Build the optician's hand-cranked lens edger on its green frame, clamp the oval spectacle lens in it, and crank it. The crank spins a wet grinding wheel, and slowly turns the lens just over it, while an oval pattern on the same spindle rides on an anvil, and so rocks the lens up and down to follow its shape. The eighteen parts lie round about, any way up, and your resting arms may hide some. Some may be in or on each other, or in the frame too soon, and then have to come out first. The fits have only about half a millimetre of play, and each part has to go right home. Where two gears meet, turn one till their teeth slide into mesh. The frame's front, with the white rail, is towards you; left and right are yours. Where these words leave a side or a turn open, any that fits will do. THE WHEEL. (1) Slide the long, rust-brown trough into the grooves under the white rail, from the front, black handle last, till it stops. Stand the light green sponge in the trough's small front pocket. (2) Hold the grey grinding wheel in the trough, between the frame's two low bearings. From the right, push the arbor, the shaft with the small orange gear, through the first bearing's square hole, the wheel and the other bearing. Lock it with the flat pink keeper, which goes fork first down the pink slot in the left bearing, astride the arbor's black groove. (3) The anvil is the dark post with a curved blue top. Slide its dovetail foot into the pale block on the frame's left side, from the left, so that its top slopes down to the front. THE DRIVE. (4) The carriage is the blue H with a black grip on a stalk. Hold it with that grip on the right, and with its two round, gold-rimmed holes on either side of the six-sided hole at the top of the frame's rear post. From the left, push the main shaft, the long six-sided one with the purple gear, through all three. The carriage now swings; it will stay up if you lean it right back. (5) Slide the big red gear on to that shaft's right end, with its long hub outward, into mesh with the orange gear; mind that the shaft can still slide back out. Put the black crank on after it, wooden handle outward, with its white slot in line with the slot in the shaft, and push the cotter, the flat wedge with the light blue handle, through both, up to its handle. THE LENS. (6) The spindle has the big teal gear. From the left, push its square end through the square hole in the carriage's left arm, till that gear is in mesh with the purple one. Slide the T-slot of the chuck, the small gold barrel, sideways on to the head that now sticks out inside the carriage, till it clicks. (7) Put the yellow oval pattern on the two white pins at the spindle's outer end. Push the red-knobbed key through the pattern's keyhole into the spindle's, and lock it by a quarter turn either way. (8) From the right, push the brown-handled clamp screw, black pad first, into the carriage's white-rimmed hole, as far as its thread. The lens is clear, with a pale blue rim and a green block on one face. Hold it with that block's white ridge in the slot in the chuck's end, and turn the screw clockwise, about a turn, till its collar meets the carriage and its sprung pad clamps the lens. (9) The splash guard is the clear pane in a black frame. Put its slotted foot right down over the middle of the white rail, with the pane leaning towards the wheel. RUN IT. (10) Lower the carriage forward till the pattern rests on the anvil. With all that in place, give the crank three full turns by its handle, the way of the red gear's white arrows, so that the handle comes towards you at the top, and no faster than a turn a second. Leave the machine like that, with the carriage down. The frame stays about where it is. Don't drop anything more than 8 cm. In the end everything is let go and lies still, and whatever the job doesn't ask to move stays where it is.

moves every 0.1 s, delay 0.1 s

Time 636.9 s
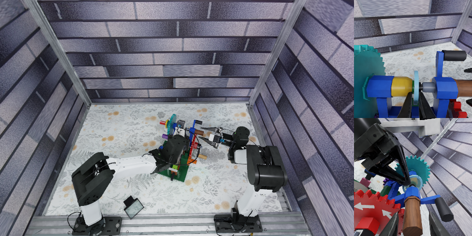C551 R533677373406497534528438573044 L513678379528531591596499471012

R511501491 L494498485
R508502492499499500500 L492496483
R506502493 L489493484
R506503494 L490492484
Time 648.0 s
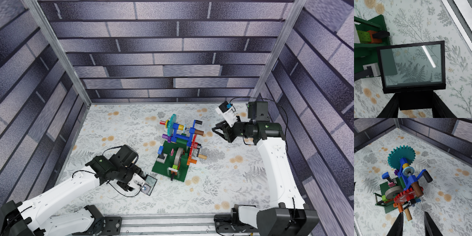C551 R538647362432558545566520573030 L466695324540590518457536417045

R453466493478490523500 L548442553513480469490
R461472494482491519500 L548440554514480469490
R466475495484492516500 L548438556514480469490
R475482496488494511500 L546437557515480469490
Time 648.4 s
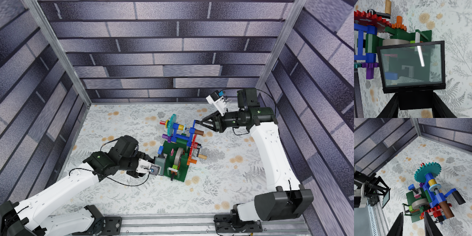C551 R526638362418550529552543573030 L478681338555575536484552416045

R480486498491495508500 L546434556516480469490
R488492498494497505500 L542436553517481470490
R493495498496499503500 L540436550516481471490
R496497498497499502500 L535441546515483473490
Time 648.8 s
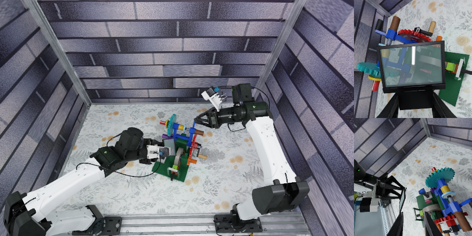C551 R522635362415546524548550572030 L490668351562557554511562422045

R496497498 L532444542514485475490
R496497498 L527450536513487479490
R497498498 L523455531512489481490
R497498499 L519462524511492485490
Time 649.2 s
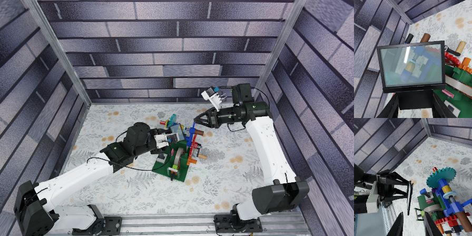C551 R521635361414546523547551572030 L498658360563544565529564429045

R498499499 L516469520509494487490
L511474515508496490490
L508477512507497491490
L506479510507498492490
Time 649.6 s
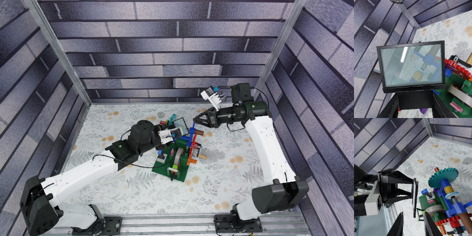C551 R521634361414546522546552572030 L501656363562540568534564431045

L506479509507498492490
L506480509507498493490
L506481508506499493490
L506483507506499494490
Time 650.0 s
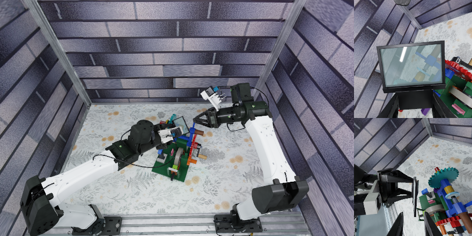C551 R521634361414546522546552572030 L501654364562537569536565433045

L504485506505499495490
L503487504504499496490
L502492502502500497490
L501496501
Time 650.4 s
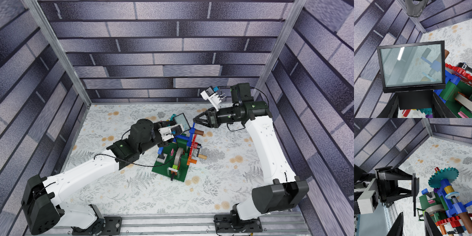C551 R521634361414546522546552572030 L502650365563531571539566436045

hold
L500502500
L500503500
L499502500
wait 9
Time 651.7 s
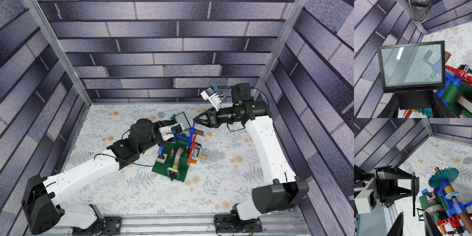C551 R521634361414546522546552572030 L503650365563531571539566436045

hold
R494502506501502499500
R487505512503503499500
R488505512503503498500
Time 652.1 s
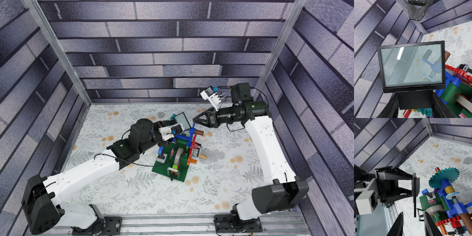C551 R519634361414545522545552572030 L503651365563532571539566436045

R489509512502503498500
R491511511501504498500
R492512509501503498500
R492513508500503498500
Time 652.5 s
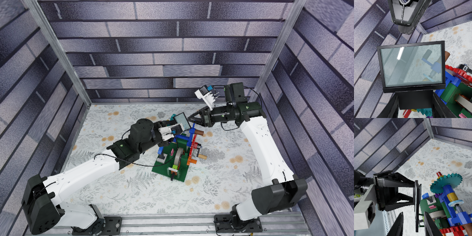C551 R514636363414545522545551573030 L503651365563532571539566436045

R494510508501503498500
R494510507501503499500
R495510507500503499500
R496511505
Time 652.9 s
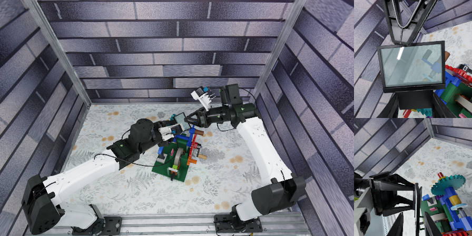C551 R511637363414545522546551573030 L503651365563532571539566436045

R496509504500502498500
R496511503
R497508503
R500508504
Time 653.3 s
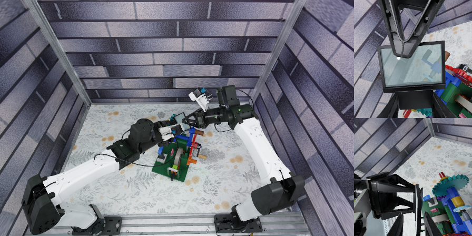C551 R509638363414546521545551573030 L503651365563532571539566436045

R501507504
R502507504
R502507504
R502507503
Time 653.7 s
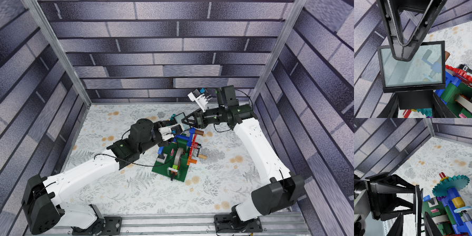C551 R509639363414546522546551573030 L503651365563532571539566436045

R502505502
R501501501
R501498500
R501497499
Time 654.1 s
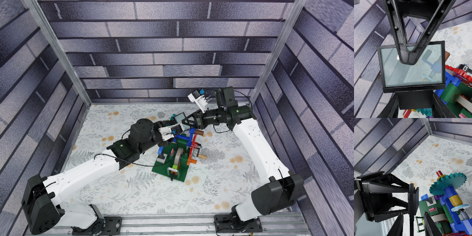C551 R510641365415547523548551572030 L503651365563532571539566436045

R500497498
R500498498
R500498498
R500498498
R500499499
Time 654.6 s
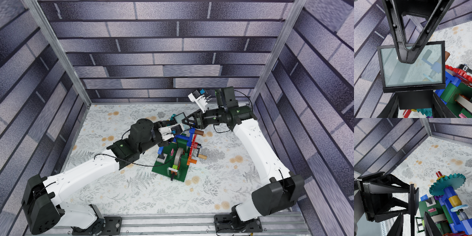C551 R510640364415547524548550572030 L503651365563532571539566436045

hold
R500500500499499500470
R500500500499499500470
R500500500499499500488
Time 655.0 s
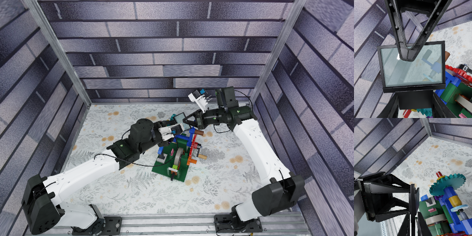C551 R510640364415547524548550572004 L503651365563532571539566436044

hold
hold
hold
hold
hold
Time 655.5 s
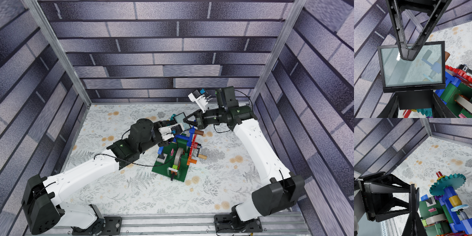C551 R510640364415547524548550572004 L503651365563532571539565435044

hold
hold
hold
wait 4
L500501500501500501514
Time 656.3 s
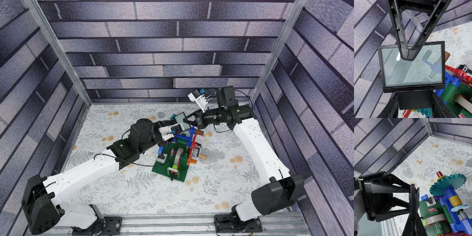C551 R510640364415547523548550572005 L503651365563532571539565435044

L500501500501500500512
L500500500501500500511
hold
hold
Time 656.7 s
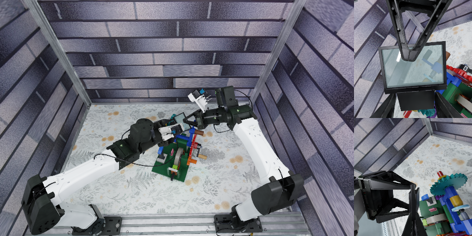C551 R510640364415547522547551572005 L503650365563531571539566436055

hold
L493500493499500501500
L487500487
L486501486498500502500
L486507486497499503500
L489514489495499505500
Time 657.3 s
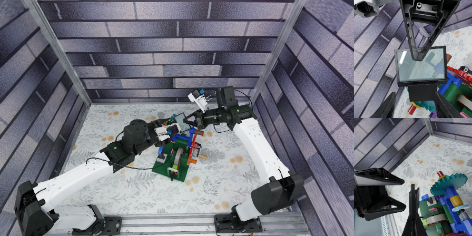C551 R510640364415547522547551572005 L499643362565525572542567439055

L490521490494499506500
L491521490494500506500
L493520491494500506500
L493517491495500505500
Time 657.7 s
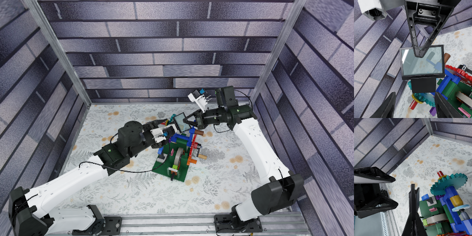C551 R510640364415547522547551572005 L496643359564526572541567439055

L493515490495500504500
L494516491495500504500
L497518494495500505500
L499520497494500505500
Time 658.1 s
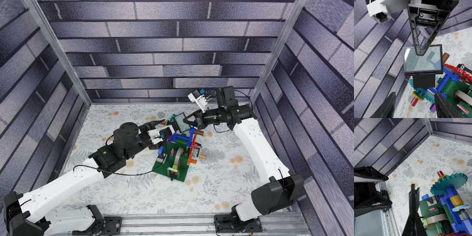C551 R510640364415547522547551572005 L494641357565524572542567439055

L501523498494500506500
L501523498494500505500
L501522498494500505500
L501520499495500505500
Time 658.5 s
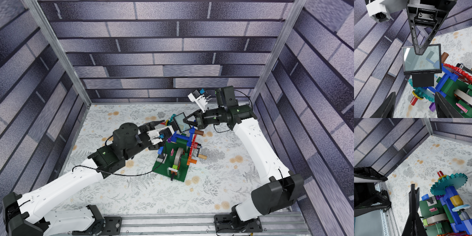C551 R510640364415547522547551572005 L494643357565527571541567438055

L501514500496500503500
L501510501497499502500
L501506501
L500503501
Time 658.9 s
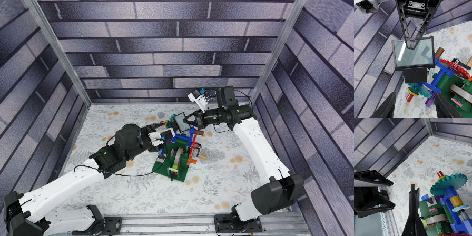C551 R510640364415547522547551572005 L494647356563532570538566436055

hold
hold
hold
hold
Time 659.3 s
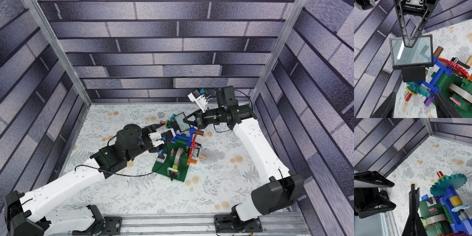C551 R510640364415547523547551572005 L494647356563532571539566435055

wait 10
R500516490500496491497 L485506500496495501500
R500532481499492482497 L470514500492490503500
R495549470497486472497 L449519498487485505500
R491558463495482466497 L433519496485481506500
R489560462495480464497 L427517495484479505500
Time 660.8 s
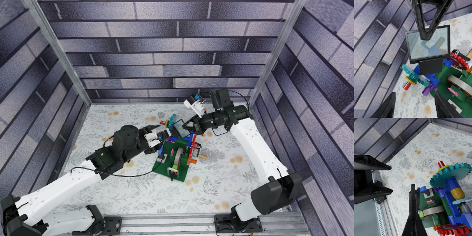C551 R507651357424563514548542577005 L483650357554539575545561435055

R490557463496480464497 L427520492484479505500
R492550466497482468497 L430523492483480506500
R493545469497483471497 L431525491482481506500
R494538474498485475497 L435522491483482506500
